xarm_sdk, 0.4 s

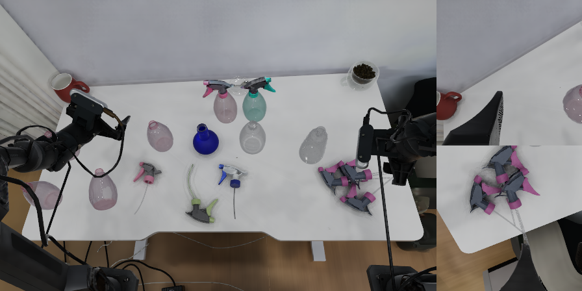R 281 -339 236, 26 -18 -95, 93 -22 30, 48. L 445 359 245, 84 -20 -51, -40 -86 -32, 100. Camera 2 -1 850, 47 9 -88, 0 -100 -10
right.set_servo_cartesian([280.8, -339.3, 236.0, 162.7, 6.5, 74.4])
right.set_gripper_position(405)
left.set_servo_cartesian([445.0, 358.7, 245.1, -148.0, -53.2, -51.5])
left.set_gripper_position(850)

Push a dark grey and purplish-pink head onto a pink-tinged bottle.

right.set_servo_cartesian([298.0, -344.4, 179.5, 168.8, 10.5, 87.0])
right.set_gripper_position(399)
left.set_servo_cartesian([443.8, 327.9, 187.8, -163.0, -60.9, -47.5])
